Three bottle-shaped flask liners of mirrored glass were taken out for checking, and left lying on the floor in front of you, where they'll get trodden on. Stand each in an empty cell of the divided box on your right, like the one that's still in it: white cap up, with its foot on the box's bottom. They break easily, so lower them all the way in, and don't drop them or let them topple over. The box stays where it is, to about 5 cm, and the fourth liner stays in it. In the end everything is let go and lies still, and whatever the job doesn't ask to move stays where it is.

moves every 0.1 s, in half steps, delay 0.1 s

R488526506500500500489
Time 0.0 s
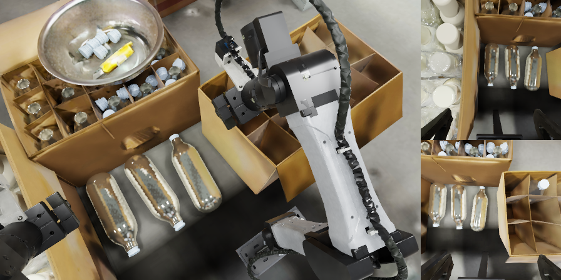C567 R515627327473588540582500557094 L426627267474588540582499557093

R475554512499502497490
R465576515499502497495
R471552517
R473544525508508503500
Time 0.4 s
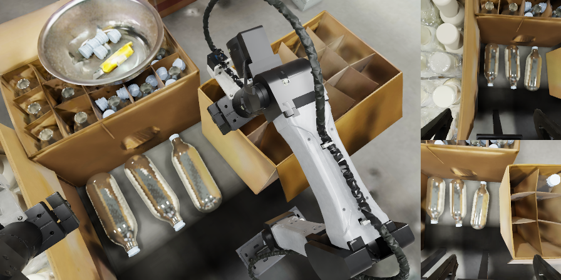C567 R511638327476590535581500558084 L426627267474588540582499557093

R468542529510508502500
R462560527506506502500
R470546523506506502500
R469550527506508502500
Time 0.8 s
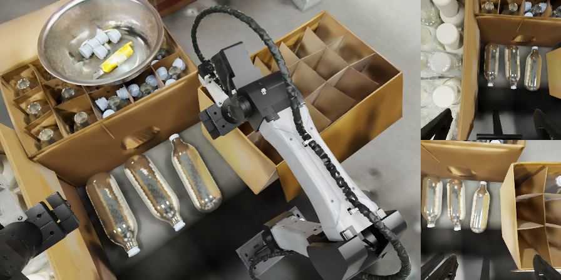C567 R507646329476590536582499557084 L426627267474588540582499557093

R465558529506508502500
R461574529503506499500
R468560524503506499500
R466556528504506501500
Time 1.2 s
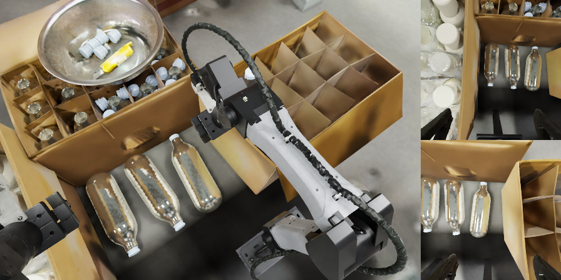C567 R502658331478591536583498556084 L426627267474588540582499557093

R463558528506508502500
R459572528503506499500
R470560523503506499500
R468558524503506499500
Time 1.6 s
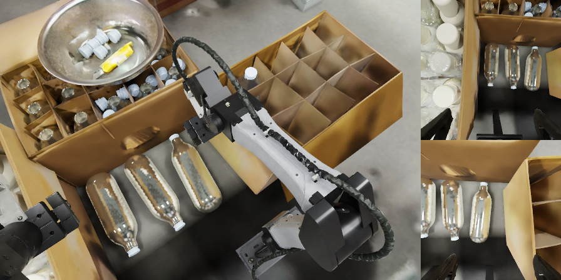C567 R497668334480591536583497555084 L426627267474588540582499557093

R466558528504508501500
R459574528504506501500
R469564520503506499500
R469562520503506499500
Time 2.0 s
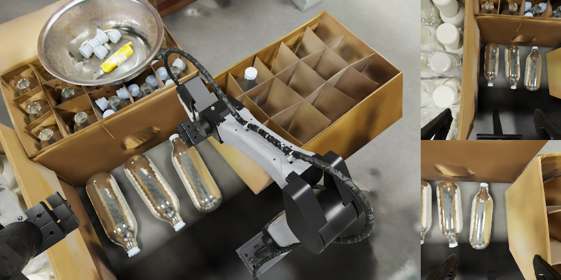C567 R492679336481592536584496554084 L426627267474588540582499557093

R466560525504508501500
R460574526503506499500
R470564518501506498500
R471564517503506499500
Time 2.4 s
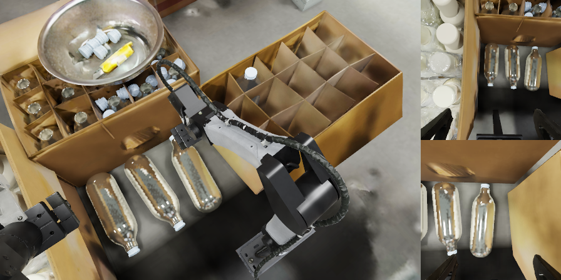C567 R487689339483592535585495553084 L426627267474588540582499557093

R469562520504506501500
R462576523504506498500
R473566515501506498500
R473564518501506498500
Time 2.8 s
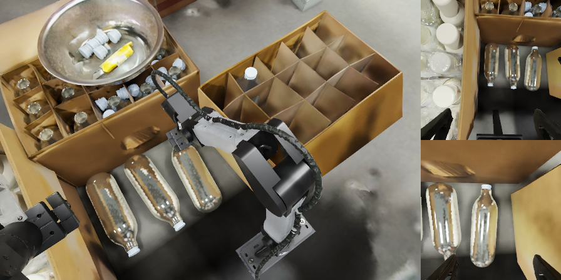C567 R483698341484592536585495552084 L426627267474588540582499557093

R470560526504506501500
R465572529506506499500
R468558524504506501500
R468556524504506501500
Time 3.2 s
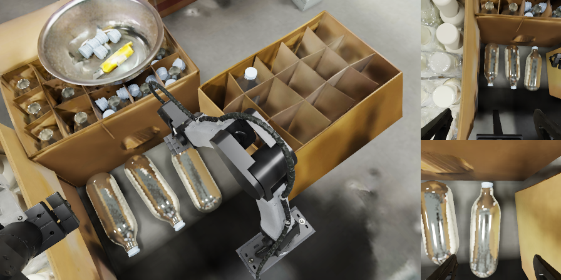C567 R480710342487593534586494551084 L426627267474588540582499557093

R468556529506506502500
R466572532506506499500
R475562522
R479564520
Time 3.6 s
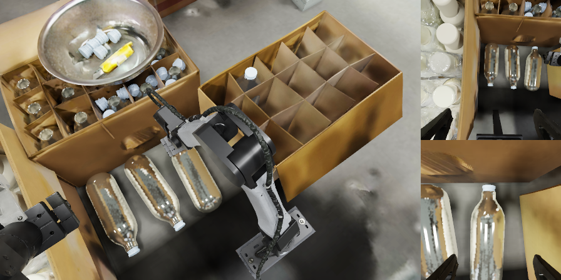C567 R476723346488593534586493550084 L426627267474588540582499557093

R478566524503504499500
R475574529504506501500
R482566522503506499500
R490558515
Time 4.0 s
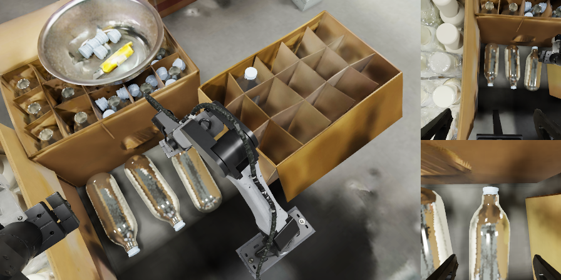C567 R473734348489593534587492549084 L426627267474588540582499557093

R490546515
R489542516
R493542514
R496538509
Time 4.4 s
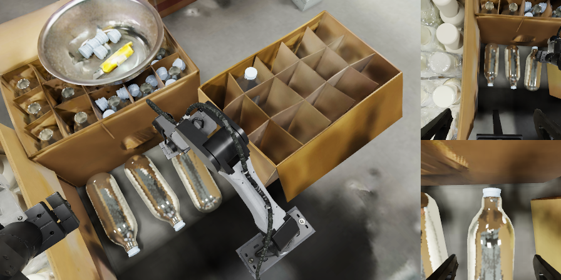C567 R472741350489593535587492548084 L426627267474588540582499557093

R496532509
R499528509
R500526507
R500526507
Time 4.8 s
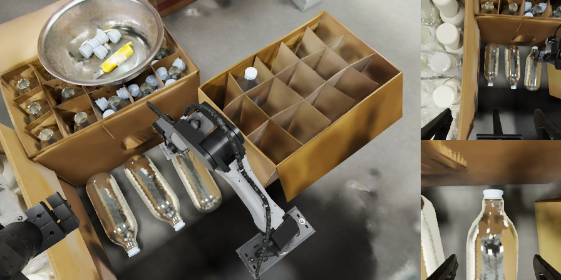C567 R471745351489593535587492548084 L426627267474588540582499557093

R503528507
R504524505
R505520503
R503514502
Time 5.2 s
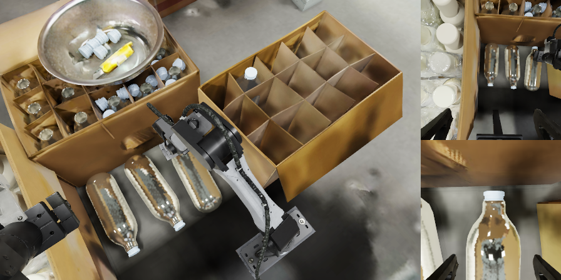C567 R471747351489593535587492548084 L426627267474588540582499557093

R503512502
R504512501
R504514501
R506514502
R507514500
R507514500
R506514499
R506514499
R507514500
R507514500499504494500
R507514500
R507514500
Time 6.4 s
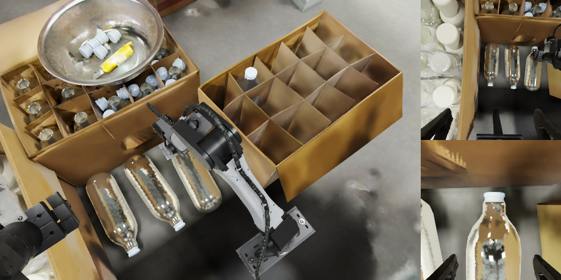C567 R470747352488593536587492548084 L426627267474588540582499557093

R509516497499502494500
R512518494496502495500
R512518494496502495500
R512518494496502495500
R510518492496502495500
R510518492496502495500
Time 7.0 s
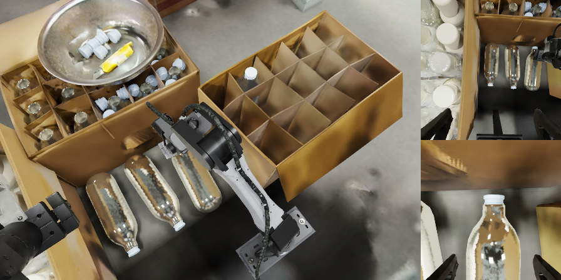C567 R470747353488592537587492548084 L426627267474588540582499557093

R510514492496502495500
R508510496
R507508497
R507508497
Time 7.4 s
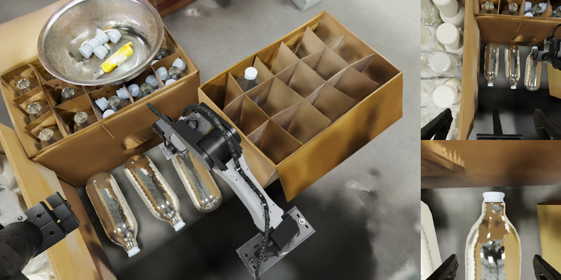C567 R470748352489593536587492548084 L426627267474588540582499557093

R507508497
R507508497
R507510497
R507508497
R505508496
R505508496
R504506498
R506506499
R506506499
R500534510
R492562521
R491570523499504497500
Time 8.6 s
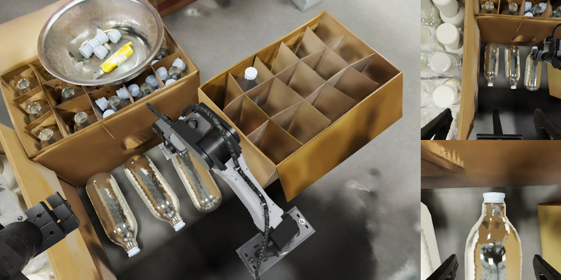C567 R470750353489593535587492548084 L426627267474588540582499557093

R497578518
R502574518
R505570513
R513566506
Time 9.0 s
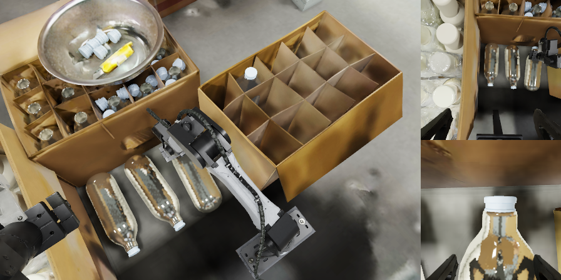C567 R468763355491594534587491548084 L426627267474588540582499557093

R529542479
R537520457
R547512428
R553508410494500501500
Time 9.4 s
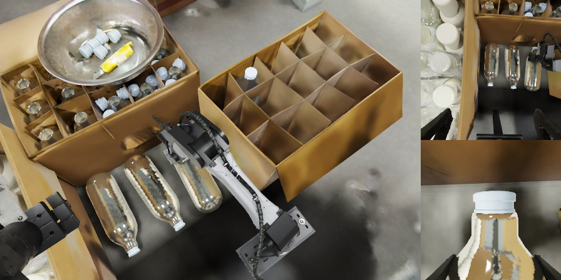C567 R472768355490591540588489546084 L426627267474588540582499557093

R558510399490500498500
R556512395488498496500
R555512392488498496500
R558512389487498494500
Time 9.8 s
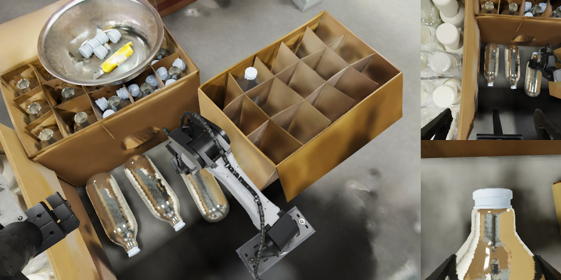C567 R479767345489590542589490544085 L426627267474588540582499557093

R547514411487498494500
R534514433486498493500
R516510467477498494500
R506508485467498494500
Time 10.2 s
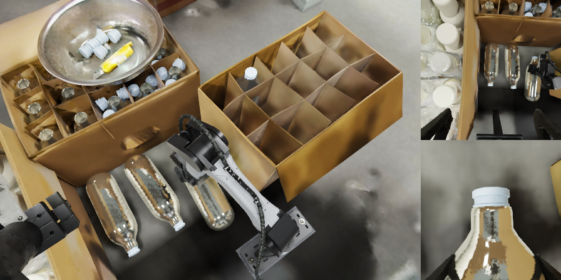C567 R482767338488589543589490544085 L426627267474588540582499557093

R495502497461498497500
R485498507457496502500
R478488514463496504500
R479484512468494504500
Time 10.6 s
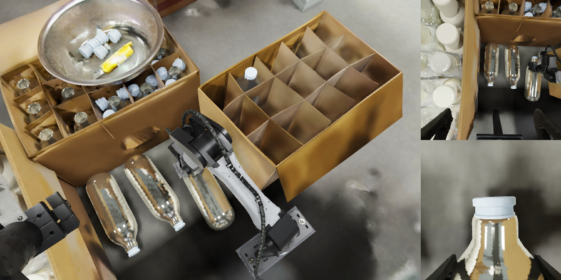C567 R481768340489594532589495545084 L426627267474588540582499557093

R485486507472494502500
R496492492478494500500
R498494492481494499500
R500496493483496500500
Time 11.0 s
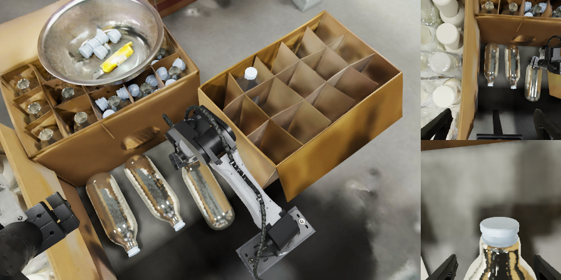C567 R476766345487597522589502545084 L426627267474588540582499557093

R497494501484496501500
R495494507486498503500
R499498502484496501500
R499502497483496500500
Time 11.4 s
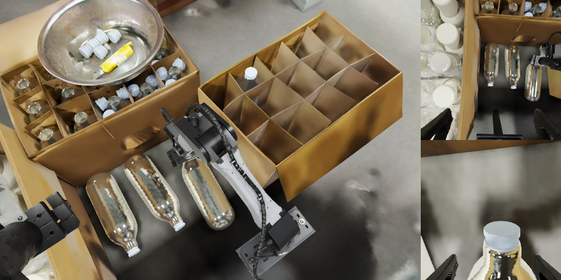C567 R475764347486597517589505545084 L426627267474588540582499557093

R504506491486496500500
R509510484487496498500
R511510481490496498500
R509510484491496499500
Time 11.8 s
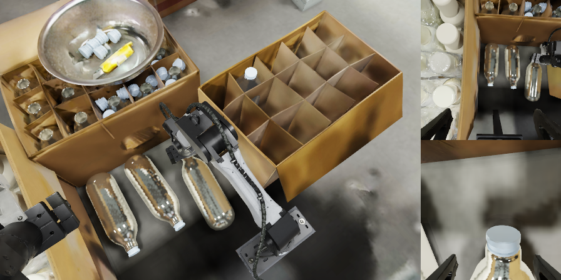C567 R474764348486598514589507545084 L426627267474588540582499557093

R506506487493498500500
R504506491494498501500
R506506492494498501500
R504506491494498501500
R506506492494498501500
R506506492
R506506492
R506506492
R506506492
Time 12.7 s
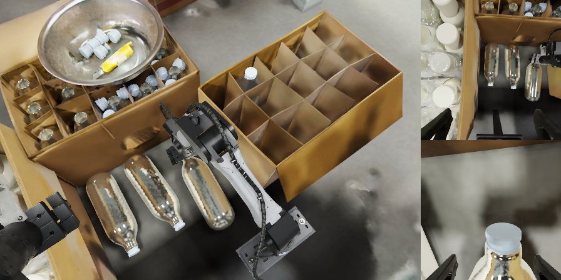C567 R474764347486598513589507545084 L426627267474588540582499557093

R506506492
R505504493
R502502494
hold
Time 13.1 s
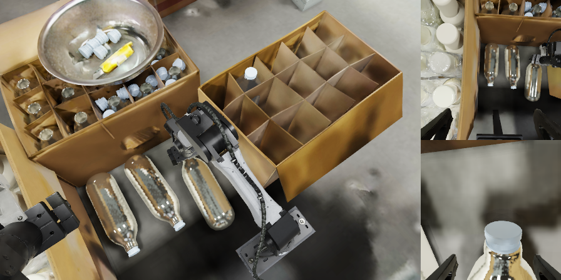C567 R475764347486598511589508546084 L426627267474588540582499557093

hold
hold
R500504510506498487490
R501506520512498476490
R502518526515498471495
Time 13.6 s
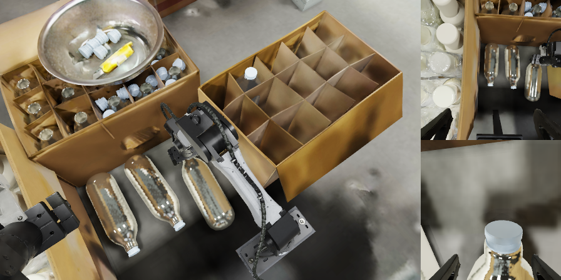C567 R475765347486598510589508546079 L426627267474588540582499557093

R505526521515498471500
R507524507510498478500
R513526499507500483500
R512522501505500489500
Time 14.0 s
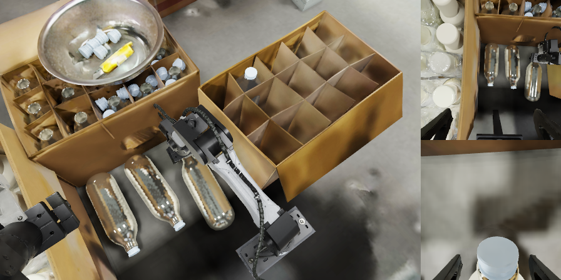C567 R475769351497599516588496547074 L426627267474588540582499557093

R504518505505500493500
R500516507505500496500
R497514508505500496500
R499514509507500497500
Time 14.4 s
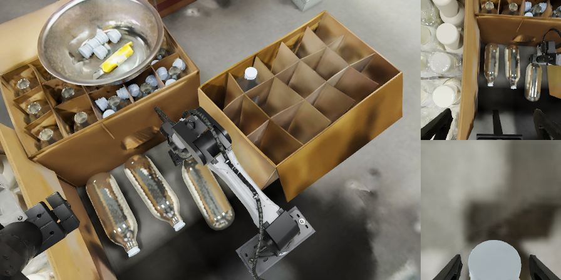C567 R476773350499599515588493547074 L426627267474588540582499557093

R499514509507500497500
R499512509507500497500
R496506509507500497500
R494500513507500497500
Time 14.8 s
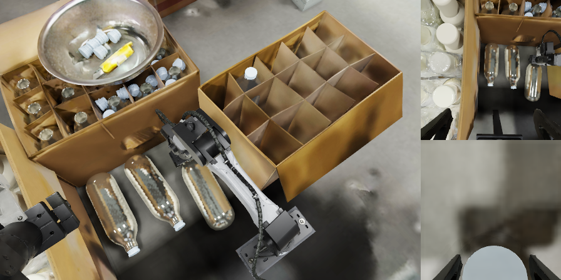C567 R477775349500599515588493547074 L426627267474588540582499557093

R494496513507500500500
R495496511506500499500
R497496508506500499500
R495496507506498499500
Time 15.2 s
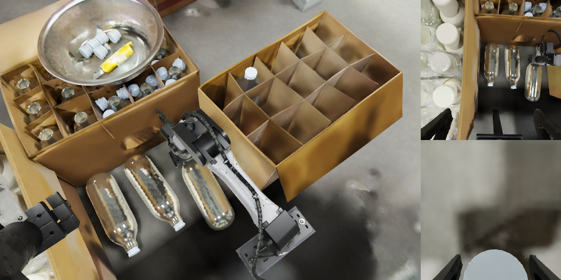C567 R476776350500599516588493547074 L426627267474588540582499557093

R495496507506498499500
R495496507
R497496505
R497496505
R498498506
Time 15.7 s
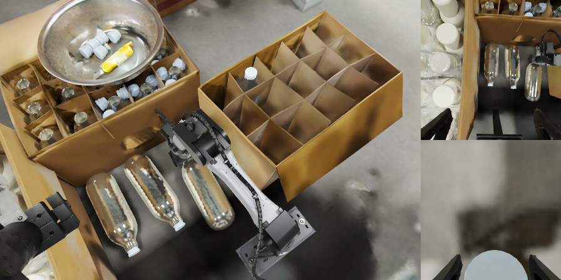C567 R476775350499599516588493547074 L426627267474588540582499557093

R499498504
R499498504
R499498504
R499498504
R499498504
hold
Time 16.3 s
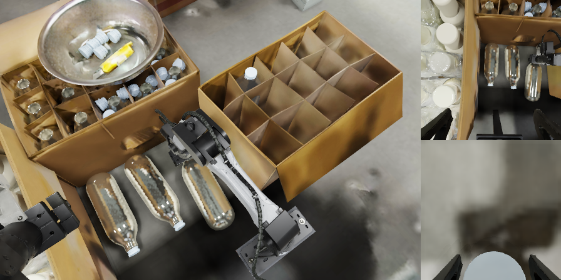C567 R476775351500599517588492547074 L426627267474588540582499557093

hold
hold
hold
hold
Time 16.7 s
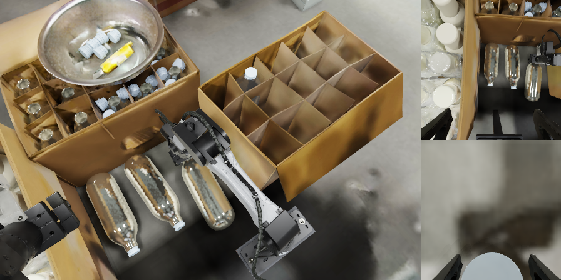C567 R476775351500598518588491547074 L426627267474588540582499557093

R498498496500500500495
R499498497500500500495
R501498498500502500490
R501498498498502499490
R501498498498502499490
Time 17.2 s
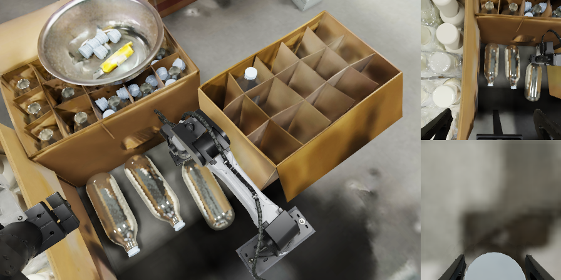C567 R476775351500598518588491547064 L426627267474588540582499557093

R501498498498500499490
R501498498498500499490
R501498498498500499490
R501498498500502500490
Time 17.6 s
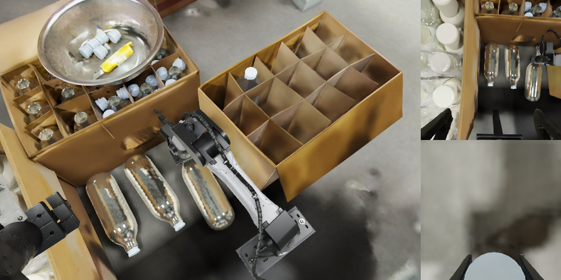C567 R476775351500598518588491547049 L426627267474588540582499557093

R501498498500502500490
R501500498498502499490
R503500499498502499490
R503498499498502499490
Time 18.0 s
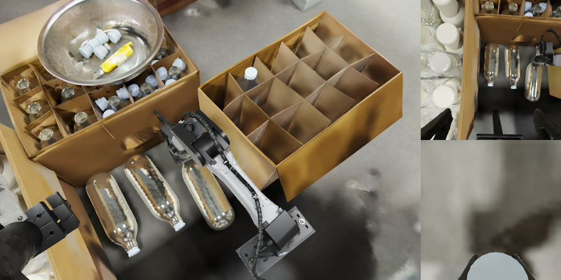C567 R476775351500598518588491547039 L426627267474588540582499557093

R502498501500502500495
R502498501500502500495
R502468501495502497495
R501438503491504496505
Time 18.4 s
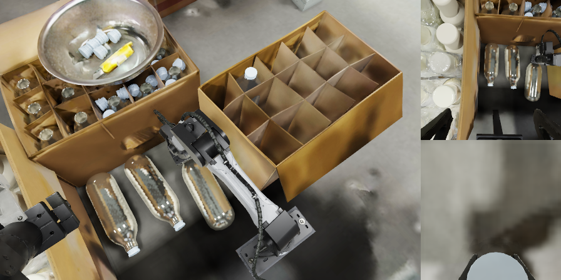C567 R476775351500598518588491547039 L426627267474588540582499557093

R497394505487506494500
R495350504481508492500
R492318504480508494500
R489352509487508498500
